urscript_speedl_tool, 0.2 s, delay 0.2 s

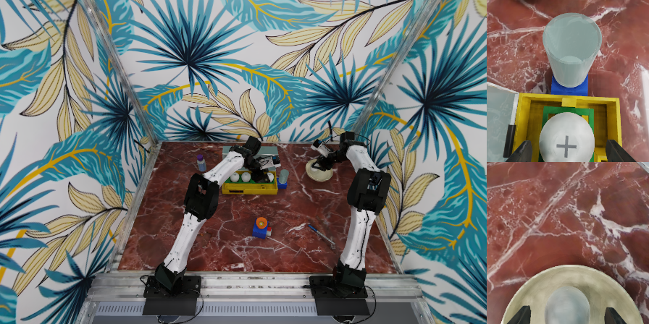R 387 819 648, -45 81 36, 65 2 76, 58. L 124 802 552, 65 76 4, 6 0 -100, 58. Camera 889, 1 78 62, 100 -1 0

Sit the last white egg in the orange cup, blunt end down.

speedl(in_tool([0.013, -0.002, -0.015, 0.00, 0.00, 0.00]), a=5) # right
rq_move(94) # right
speedl(in_tool([-0.001, 0.001, 0.004, 0.00, 0.00, 0.00]), a=5) # left
rq_move(95) # left
